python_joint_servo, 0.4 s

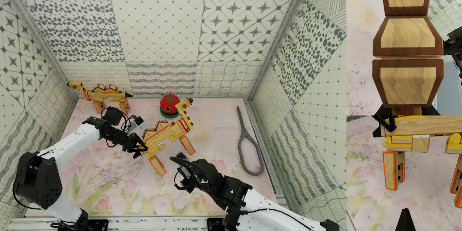R joints 55 42 34 -26 7 1, 177 -93 171, 55 59 -59, 75 -66 5, 0. L joints -20 95 74 -50 57 25, 279 56 180, -14 -85 -51, -76 -24 61, 31. Camera -107 -68 869, 63 0 -77, -1 -100 0
right.servo_j([0.966, 0.742, 0.596, -0.462, 0.122, 0.010])
right.gripper.move(0.000)
left.servo_j([-0.348, 1.655, 1.287, -0.876, 1.001, 0.430])
left.gripper.move(0.031)

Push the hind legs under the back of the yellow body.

right.servo_j([0.962, 0.737, 0.580, -0.436, 0.147, 0.022])
left.servo_j([-0.371, 1.689, 1.259, -0.730, 1.225, 0.328])
left.gripper.move(0.000)
